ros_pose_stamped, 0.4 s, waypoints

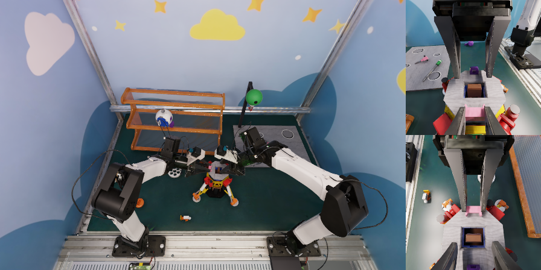R 268 -26 181, 8 70 -71, 100 -10 1, 40. L 272 36 166, -9 -97 -23, -100 9 0, 24. Camera -138 74 882, 64 -2 -77, 0 -100 2
right_pose: {position: {x: 0.2678, y: -0.0264, z: 0.1808}, orientation: {x: -0.683, y: -0.623, z: -0.287, w: 0.253}}
right_gripper: {position: 0.0404}
left_pose: {position: {x: 0.2725, y: 0.0363, z: 0.1660}, orientation: {x: 0.527, y: -0.580, z: 0.419, w: 0.459}}
left_gripper: {position: 0.0239}

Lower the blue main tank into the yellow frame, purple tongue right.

right_pose: {position: {x: 0.2667, y: -0.0221, z: 0.1728}, orientation: {x: -0.685, y: -0.619, z: -0.287, w: 0.255}}
right_gripper: {position: 0.0402}
left_pose: {position: {x: 0.2724, y: 0.0363, z: 0.1660}, orientation: {x: 0.528, y: -0.579, z: 0.420, w: 0.459}}
left_gripper: {position: 0.0098}
